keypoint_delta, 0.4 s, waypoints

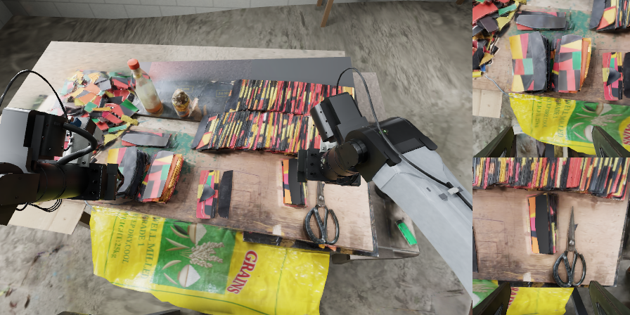R 194 507 250, 4 95 31, 100 -1 -9, 79. L -285 469 215, 2 90 44, 100 1 -6, 80. Camera 700, 0 87 50, 100 0 0

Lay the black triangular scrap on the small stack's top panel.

R506488490492498501502499508 L500500500504500500495500501
